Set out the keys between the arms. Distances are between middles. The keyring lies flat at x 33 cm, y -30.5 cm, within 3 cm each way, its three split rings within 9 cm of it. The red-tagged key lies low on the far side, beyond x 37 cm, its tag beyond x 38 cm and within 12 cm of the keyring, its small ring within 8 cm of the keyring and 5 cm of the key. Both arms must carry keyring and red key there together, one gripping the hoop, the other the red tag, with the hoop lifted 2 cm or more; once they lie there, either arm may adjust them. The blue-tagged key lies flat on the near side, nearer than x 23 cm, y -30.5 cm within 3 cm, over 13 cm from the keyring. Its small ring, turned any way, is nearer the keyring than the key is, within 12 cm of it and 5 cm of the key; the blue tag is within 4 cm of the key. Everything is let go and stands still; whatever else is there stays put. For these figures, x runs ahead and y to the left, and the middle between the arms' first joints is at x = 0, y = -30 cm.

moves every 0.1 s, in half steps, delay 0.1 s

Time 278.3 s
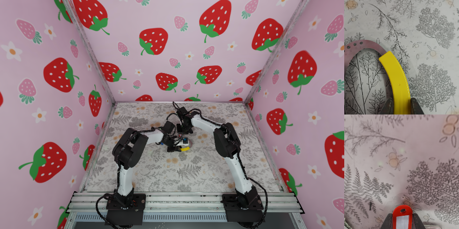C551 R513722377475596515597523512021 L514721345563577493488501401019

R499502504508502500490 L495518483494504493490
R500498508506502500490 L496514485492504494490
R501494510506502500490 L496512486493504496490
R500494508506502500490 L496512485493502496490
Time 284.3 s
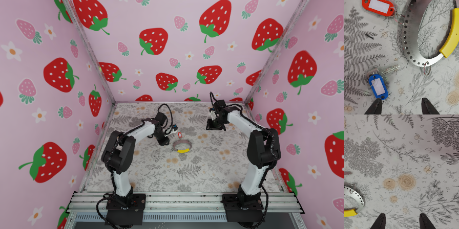C551 R562702372477595521597521510037 L490711355533594510546493411043

R496506493495496505500 L472510526502478516500
R495506495495498503500 L474510526502478514500
R495508495495498503500 L473508524504478514500
R497508495495498503500 L473508524504478514500
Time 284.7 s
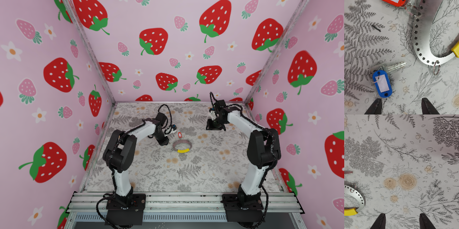C551 R561702372477595521597521511037 L488714357527596510552494415043

R497508495495498503500 L474506526504480514500
R497508497495498503500 L477504523505484511500
R497506495495498503500 L481500522506488509500
R497508495495498503500 L485494521506490509500
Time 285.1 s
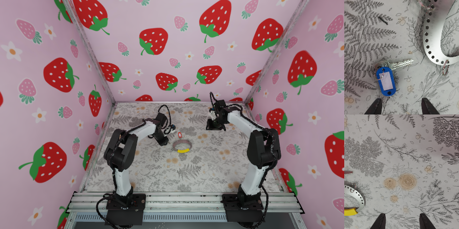C551 R561702372477595521597521511037 L486715357524597510556495417043

R497508495495498503500 L487494520506490507500
R497508495495498503500 L487494520506492507500
R497508495495498503500 L488494518506492507500
R497508497495498503500 L488494518506492507500
R499508496 L488494518506492507500
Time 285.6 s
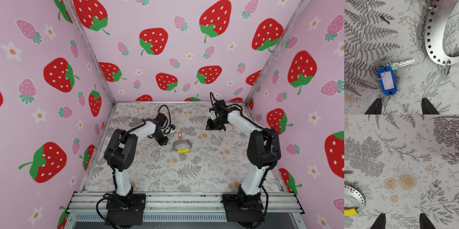C551 R561702372476595521597522511037 L486715357523597511557495418043

R499508496 L488494518506492507500
R499508496 L488494518506492507500
R499508496 L490494515505494505500
R499508496 L492496510503494503500
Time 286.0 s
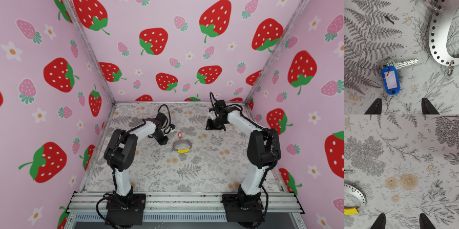C551 R561702372475595521597522512037 L485715359522597512558498419043

R499508496 L495498505
R498508499 L497498505
R499506498
R499506498
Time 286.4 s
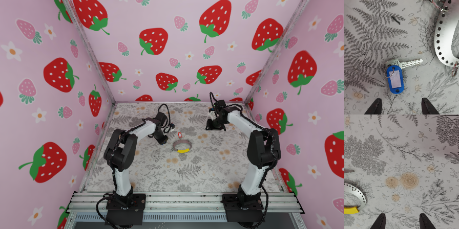C551 R561702371475595520597523512037 L484715360520597514559499420043

R499508498
R498506499
R500506500
R500506500
R500506500
R498506501
R498506501
R500506500
R500506500
R501506502 L496526501500486500500
R498506501 L490552503500472500500
R498506501 L490560503502474499500
